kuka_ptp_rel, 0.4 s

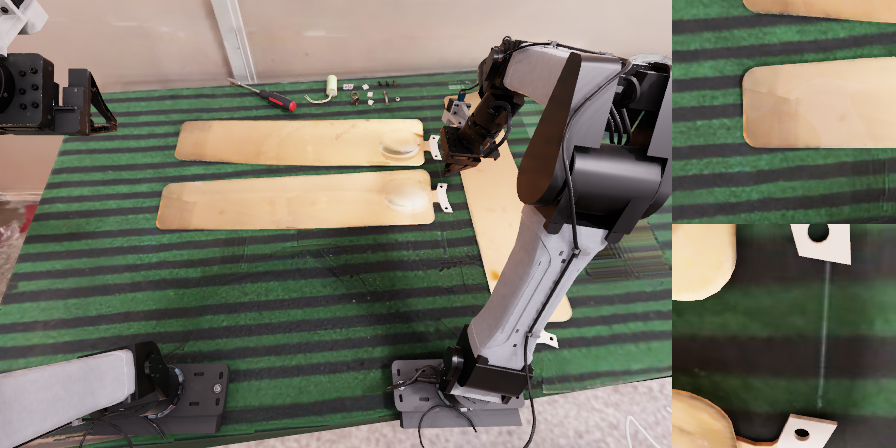R joints -11 122 93 -63 -9 -12, 397 -281 55, 1 16 -99, 2 -99 -16, 0. L joints 12 78 96 -84 6 11, 276 272 309, 43 0 -90, 0 -100 0, 95. Camera -5 -33 587, 46 -2 -89, -2 -100 1

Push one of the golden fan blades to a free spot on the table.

R: PTP_REL {A1 0.00, A2 0.81, A3 0.08, A4 0.57, A5 0.10, A6 -0.18}
